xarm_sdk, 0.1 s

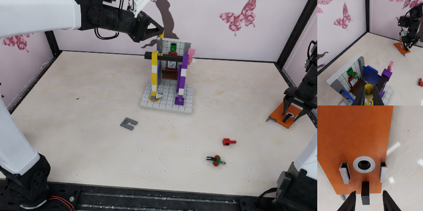R 327 -449 36, -13 10 -99, -72 -70 2, 39. L 393 30 294, 45 -82 -35, -88 -48 0, 14. Camera -193 5 543, 72 2 -69, 5 -100 3
right.set_servo_cartesian([326.9, -449.5, 35.9, 178.6, 9.6, -46.0])
right.set_gripper_position(350)
left.set_servo_cartesian([393.1, 29.7, 294.1, -179.5, -69.7, -61.6])
left.set_gripper_position(127)

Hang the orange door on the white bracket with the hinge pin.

right.set_servo_cartesian([327.2, -446.6, 29.1, 178.7, 9.7, -45.7])
right.set_gripper_position(344)
left.set_servo_cartesian([393.0, 29.6, 294.3, -179.6, -69.8, -61.6])
left.set_gripper_position(0)
